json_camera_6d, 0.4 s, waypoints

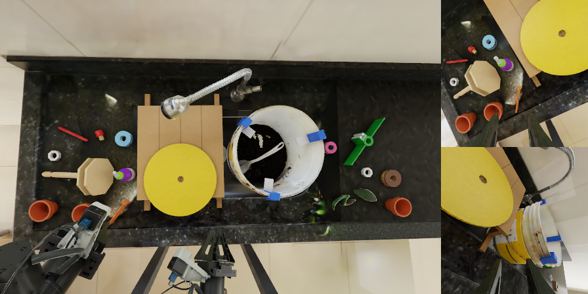R -11 224 537, 7 -88 47, 60 -34 -73, 31. L -269 168 456, 2 -37 93, 85 49 18, 36. Camera 692, 6 -8 -99
{"right": {"position": [-0.011, 0.224, 0.537], "rotation": [-0.800, -0.333, -0.500, 0.596, -0.339, -0.728], "gripper": 0.031}, "left": {"position": [-0.269, 0.168, 0.456], "rotation": [0.526, -0.786, -0.325, 0.850, 0.495, 0.180], "gripper": 0.036}}

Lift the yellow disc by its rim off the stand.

{"right": {"position": [-0.132, 0.234, 0.577], "rotation": [-0.987, -0.050, -0.155, 0.162, -0.196, -0.967], "gripper": 0.032}, "left": {"position": [-0.339, 0.205, 0.396], "rotation": [0.067, -0.867, -0.494, 0.997, 0.038, 0.068], "gripper": 0.037}}
